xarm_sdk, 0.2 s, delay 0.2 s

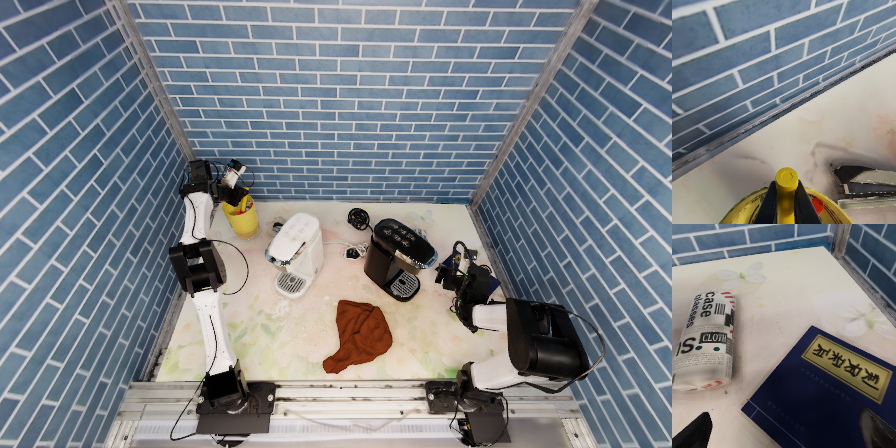R 365 -369 76, 86 -16 -47, -20 -98 -3, 93. L 626 375 185, 68 -42 -60, -52 -85 1, 11. Camera -110 57 893, 64 -2 -77, -1 -100 2
right.set_servo_cartesian([365.2, -368.7, 75.9, -176.5, -61.6, -14.8])
right.set_gripper_position(850)
left.set_servo_cartesian([625.9, 375.4, 185.2, 179.4, -53.3, -31.1])
left.set_gripper_position(104)

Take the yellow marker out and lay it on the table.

right.set_servo_cartesian([365.2, -368.7, 76.0, -176.5, -61.6, -14.8])
left.set_servo_cartesian([616.1, 387.0, 311.0, 182.6, -74.4, -35.0])
left.set_gripper_position(0)
